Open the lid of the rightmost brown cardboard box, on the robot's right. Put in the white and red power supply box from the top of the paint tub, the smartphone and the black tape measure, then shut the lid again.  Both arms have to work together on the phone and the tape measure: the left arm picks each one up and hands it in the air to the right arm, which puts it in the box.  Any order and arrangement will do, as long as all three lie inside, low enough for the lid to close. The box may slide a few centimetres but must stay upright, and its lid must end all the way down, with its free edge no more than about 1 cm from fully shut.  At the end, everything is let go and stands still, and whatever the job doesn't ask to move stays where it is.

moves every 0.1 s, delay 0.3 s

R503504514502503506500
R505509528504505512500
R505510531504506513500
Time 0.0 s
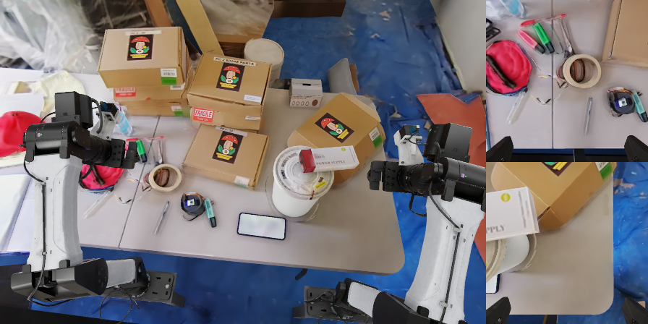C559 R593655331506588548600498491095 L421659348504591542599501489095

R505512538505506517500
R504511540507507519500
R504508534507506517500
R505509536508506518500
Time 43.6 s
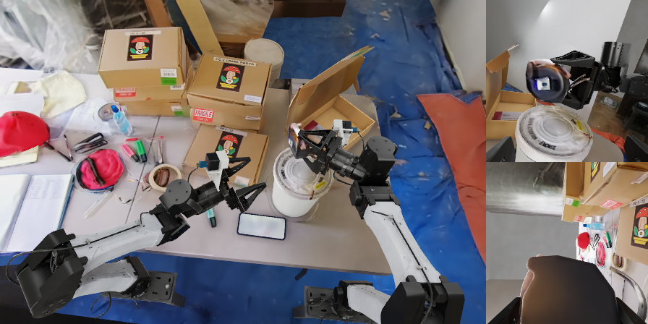C559 R539652356418508556510599501074 L512653333590483540536475410094

R533506539504515488490 L499538494498507520500
R533506537503514487490 L500537495498507520500
R534508537503514486490 L501535495498508520500
R535508536502514485490 L500529495499508519500
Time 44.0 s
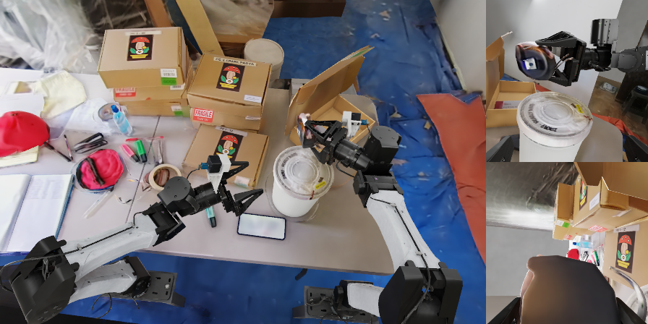C559 R546654367427514566519598501074 L510658331593494536534480408094

R533508534502513486490 L499524495500508517500
R535510533501513485490 L499524494500508518500
R536512533501513484490 L498526493500509519500
R533511529501512485490 L498525494500508517500
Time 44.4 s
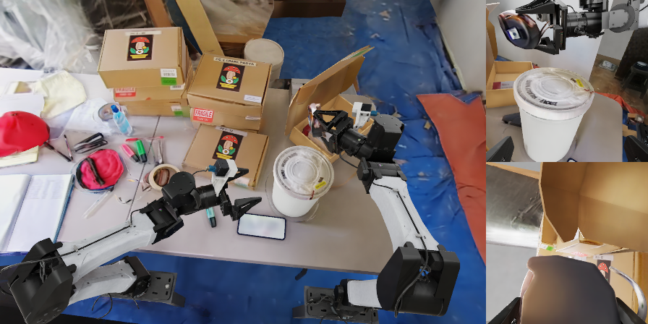C559 R555656378439522576532595499074 L510666330595509530531485406094

R534512529500512484490 L497527494499508518500
R535513530499512483490 L497531493499508519500
R531510526500510485490 L498528494498508517500
R533513526499511483490 L497531494498508519500
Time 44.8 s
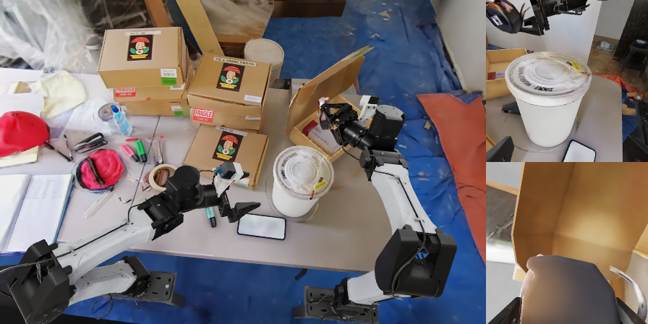C559 R564661387452531582546589493074 L510670328595522524527491404094

R534516526497512481490 L497534493498509521500
R528510523498509484490 L497528494498508518500
R530513522497509482490 L496530492497509519500
R532516522496510481490 L495533489497509520500
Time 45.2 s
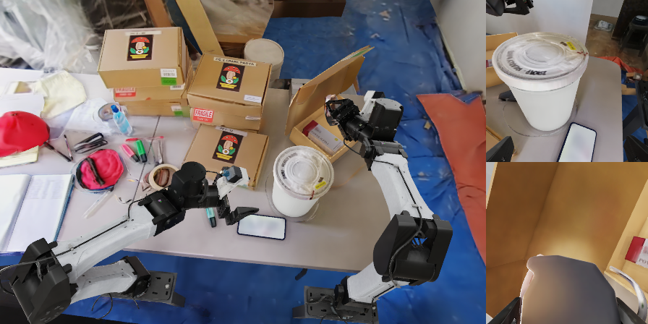C559 R572666395466539586558580486074 L510675327592535519522496402094

R536519524495511478490 L495535488497511522500
R538522524493511476490 L494537487498511524500
R539523521492511475490 L493538486498511525500
R539522518491510475490 L492539486498511526500
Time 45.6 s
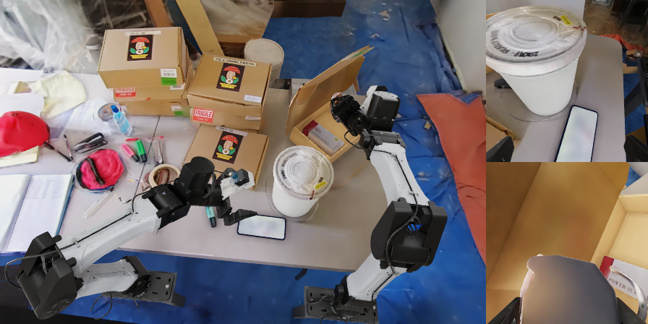C559 R580671402482548586570567477074 L510680327587548514516499401094

R538521515490510474490 L490539487498511526500
R537521513489509474490 L489538487498510526500
R536522512488508474490 L489538487498510526500
R534524512487508475490 L489538487499510526500
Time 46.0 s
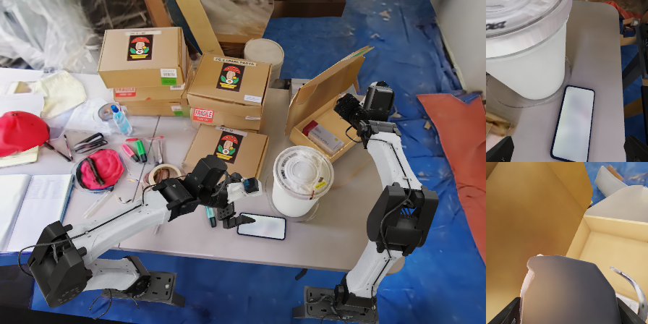C559 R590678409502557582581547465074 L510688324577564506506502400094

R527529517488507478490 L491537490498509524500
R521533521489506481490 L492536492498508522500
R515531520491505485490 L493531493498507519500
R509528518494504489490 L497528495498505515500
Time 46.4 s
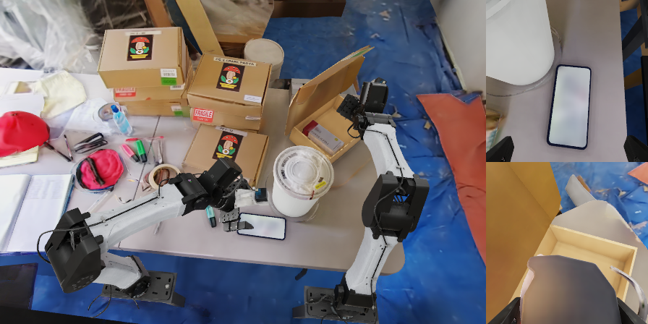C559 R600685414522563574587522456074 L510696322562578500496504400094

R507522515497503493490 L499526497497504512500
R505516515499503495490 L501524499497503510500
R505510513500503496490 L500520498497503509500
R504508512501503497490 L500517498497502508500
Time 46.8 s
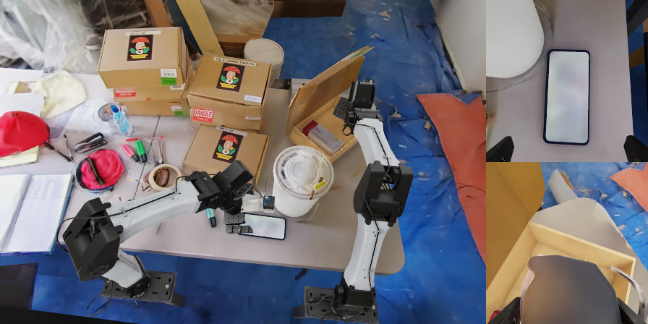C559 R603696420532566568588505453074 L511703321551586498490504401094

R503508509501503498490 L500515497497502507500
R502509509501503499490 L500515497497502506500
R503509509501503499490 L499516497497502506500
R503508508501503499490 L499514497497502506500
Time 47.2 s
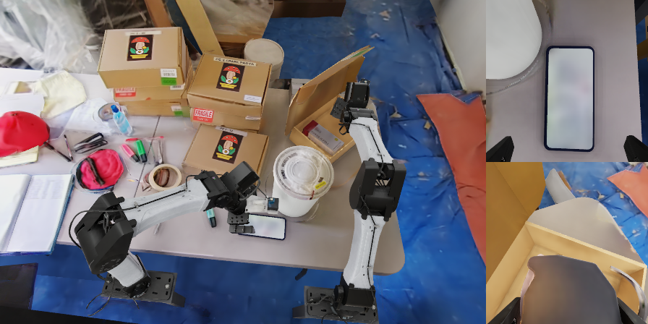C559 R603700423535566567588502452074 L513707322548588497488504401094

R503507508501503499490 L501513498497502505500
R502507508501503499490 L502513498498502505500
R502506507501503499490 L501513497497502505500
R503506504 L499511497497502505500
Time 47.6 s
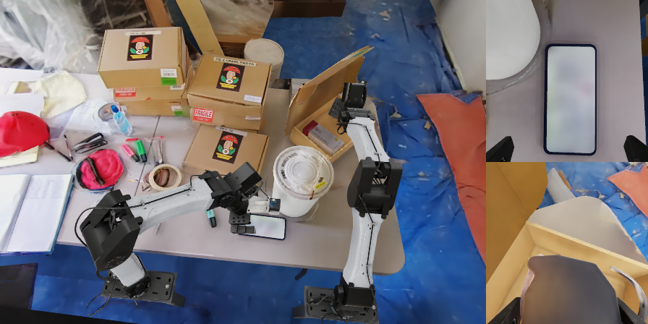C559 R602702425535566567588501452074 L513709323546589497488503401094

R503505502 L498509497497502505500
R504503502 L497508496497501504500
R504503502 L496509496497501505500
R504503502 L495510495497501505500
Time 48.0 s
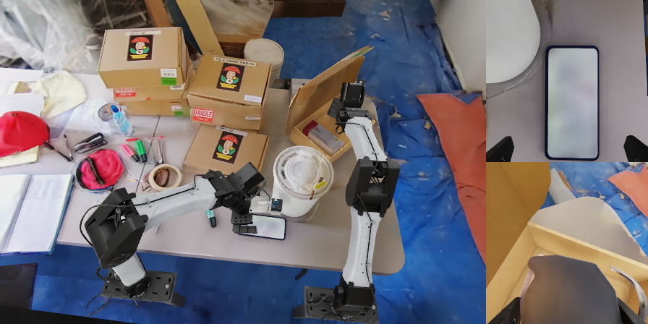C559 R602703427535565567588501452074 L515710323545589497487503401094

R504503501 L495509495497501505500
R503501501 L495506495498501504500
R502499501 L497503497
R501498501 L498501498
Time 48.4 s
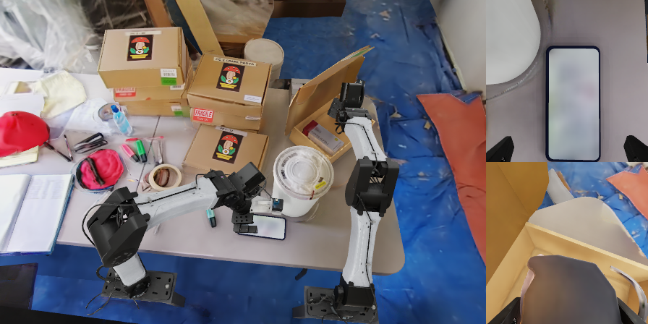C559 R602704427537565566588500452074 L515711323544590496487502401094

R501498501
hold
hold
hold
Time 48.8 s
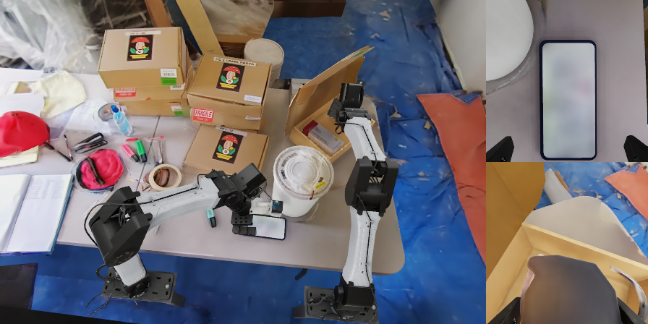C559 R603705427538565566587500450074 L514712322542591494486500401094

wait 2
R499513508 L500510500
R499525516 L500519501
R499532519 L500525501
R498536514 L499529500
